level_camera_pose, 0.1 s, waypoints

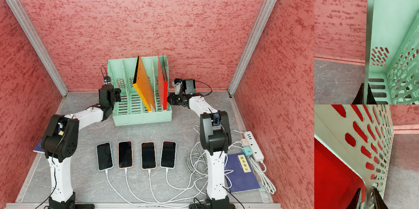R 64 789 711, -54 63 55, 84 42 34, 17. L -262 738 738, -10 34 94, 99 -4 12, 3. Camera 908, -1 76 65, 100 1 0
R516697428446563555584542534017 L435685434490534594599496512003

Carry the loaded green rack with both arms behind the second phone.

R504698427447564555585541533011 L424684434492532594599497510000
